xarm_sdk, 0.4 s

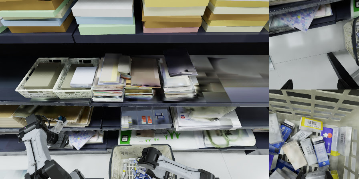R 160 -130 -356, 47 0 -88, 12 -99 6, 30. L 192 430 125, 21 -5 -98, -18 -98 1, 63. Camera -83 35 882, 65 0 -76, 0 -100 0
right.set_servo_cartesian([159.6, -130.2, -355.9, 176.0, -27.6, 9.0])
right.set_gripper_position(270)
left.set_servo_cartesian([191.7, 429.6, 125.0, 179.3, -12.2, -10.4])
left.set_gripper_position(562)

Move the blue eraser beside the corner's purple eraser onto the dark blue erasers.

right.set_servo_cartesian([175.9, -147.9, -376.7, 168.1, -29.6, 13.7])
right.set_gripper_position(267)
left.set_servo_cartesian([191.6, 429.6, 125.0, 179.4, -12.2, -10.4])
left.set_gripper_position(552)
